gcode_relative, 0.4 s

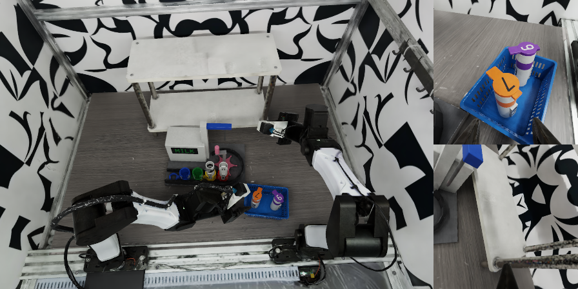R 376 -216 222, 68 61 -41, 65 -23 72, 0. L 151 -121 91, 28 -85 -44, -95 -32 0, 55. Camera -144 -34 933, 53 -1 -85, -5 -100 -2

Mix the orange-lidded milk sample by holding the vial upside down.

T1 G91 G1 X-0.3 Y0.0 Z-0.4
T2 G91 G1 X9.8 Y-31.6 Z-10.3 A-0.1 B-0.1 C-0.1 S56.2
